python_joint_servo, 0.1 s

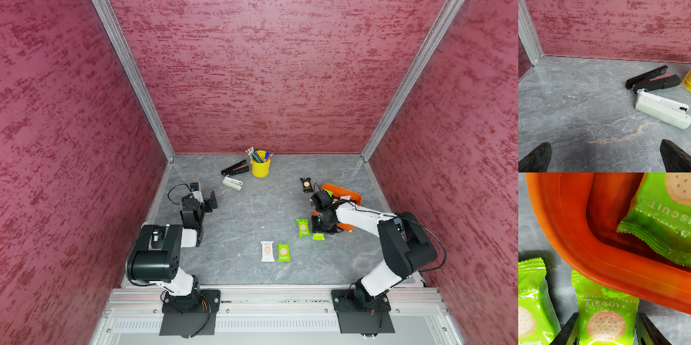R joints 23 94 49 -38 4 28, 271 -205 18, 15 -1 -99, -10 -100 0, 45. L joints 0 89 21 52 -2 -4, 397 315 115, 96 5 -28, 7 -100 5, 92. Camera -131 74 893, 64 -1 -77, -1 -100 1
right.servo_j([0.395, 1.637, 0.862, -0.657, 0.066, 0.490])
right.gripper.move(0.045)
left.servo_j([0.005, 1.555, 0.368, 0.908, -0.042, -0.068])
left.gripper.move(0.092)

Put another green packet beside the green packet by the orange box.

right.servo_j([0.394, 1.569, 0.963, -0.833, 0.070, 0.514])
